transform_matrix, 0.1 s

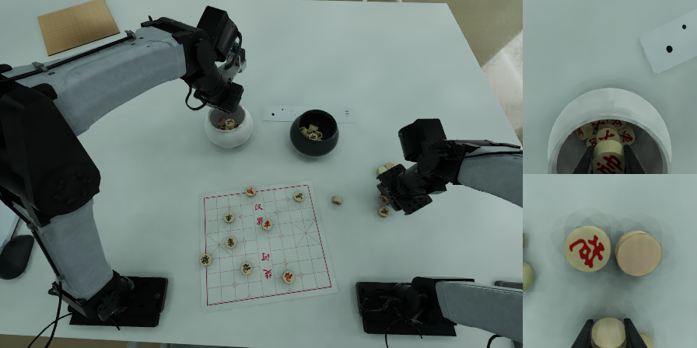R 232 -319 16, 5 -8 -100, -88 -47 0, 26. L 450 93 99, 30 -14 -94, -43 -90 0, 25. Camera 58 -3 561, 40 1 -92, 2 -100 -1
right matrix: 0.469 -0.882 0.047 0.232 -0.878 -0.472 -0.083 -0.319 0.095 -0.002 -0.995 0.016; gripper: 0.026
left matrix: 0.850 -0.432 0.302 0.450 -0.408 -0.902 -0.141 0.093 0.333 -0.003 -0.943 0.099; gripper: 0.025

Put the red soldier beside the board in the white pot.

right matrix: 0.469 -0.882 0.046 0.232 -0.878 -0.471 -0.083 -0.319 0.095 -0.002 -0.995 0.016; gripper: 0.014
left matrix: 0.868 -0.432 0.244 0.447 -0.415 -0.902 -0.119 0.094 0.271 0.002 -0.963 0.071; gripper: 0.014
